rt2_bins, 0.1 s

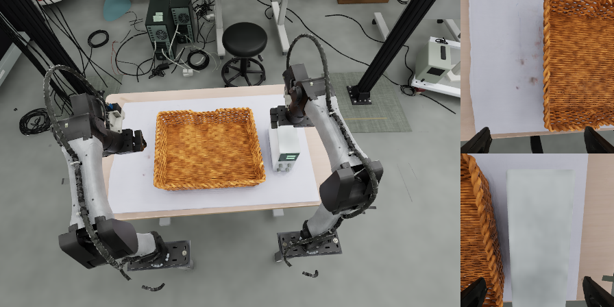R 360 -209 196, 25 0 -97, -3 -100 -1, 93. L 299 303 226, 35 -11 -93, 2 -99 13, 89. Camera -94 12 894, 46 -2 -89, -8 -100 -1

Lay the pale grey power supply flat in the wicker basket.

0 128 128 128 128 128 128 0 127 128 129 128 128 128 8
